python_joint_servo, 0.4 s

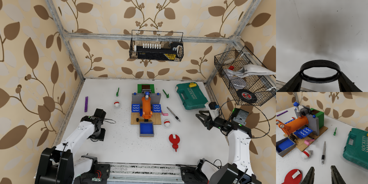R joints -32 60 47 -43 -60 -52, 272 -302 215, 70 59 -41, 65 -76 0, 30. L joints -10 68 37 -56 -15 -7, 179 320 55, 9 25 -96, -1 -97 -25, 65. Camera -128 51 879, 64 1 -77, 3 -100 1
right.servo_j([-0.552, 1.040, 0.818, -0.748, -1.051, -0.914])
right.gripper.move(0.030)
left.servo_j([-0.169, 1.180, 0.652, -0.985, -0.258, -0.126])
left.gripper.move(0.065)

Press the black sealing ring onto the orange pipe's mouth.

right.gripper.move(0.029)
left.servo_j([-0.358, 1.132, 0.577, -0.759, -0.399, -0.282])
left.gripper.move(0.024)
